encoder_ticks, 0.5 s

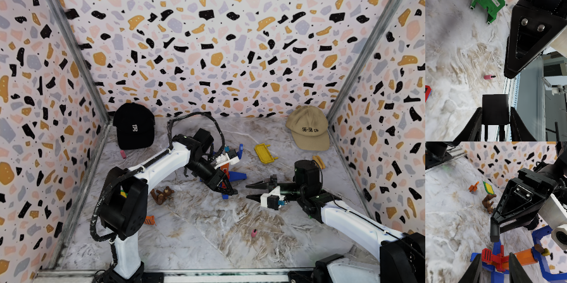R joints 18 70 32 7 -61 -73, 233 -77 180, 14 96 -25, 71 8 70, 29. L joints -31 107 86 -62 55 20, 243 -6 174, -36 -74 -57, -66 -23 71, 31. Camera -139 70 867, 65 -3 -76, -2 -100 3
2249,2846,2408,2131,1351,1213,29,1695,3267,3032,1342,2671,2273,31

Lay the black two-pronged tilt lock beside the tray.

2321,2898,2407,2245,1430,1299,30,1695,3267,3032,1342,2671,2273,18
